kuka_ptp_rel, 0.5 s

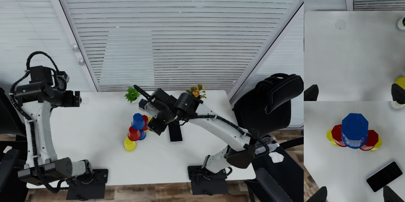R joints 58 86 98 -77 0 0, 175 -32 265, 21 35 -91, 85 -53 0, 75. L joints 13 77 99 -85 7 12, 273 353 309, 48 -1 -88, -1 -100 1, 94. Camera -151 8 926, 56 -4 -83, -4 -100 2

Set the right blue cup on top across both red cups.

END
